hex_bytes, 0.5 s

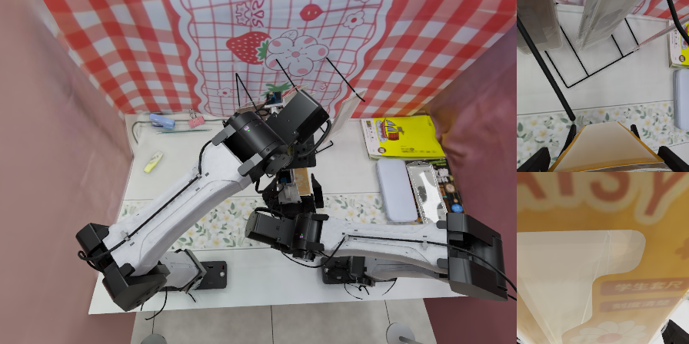R 99 636 250, 11 36 92, 96 -29 0, 94. L 67 523 269, 24 87 43, 96 -26 -1, 84. Camera 799, 1 92 39, 100 -1 0

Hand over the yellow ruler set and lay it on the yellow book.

7ED80780B7E67F27D72267FC7F47FF80B7F77FA2B6
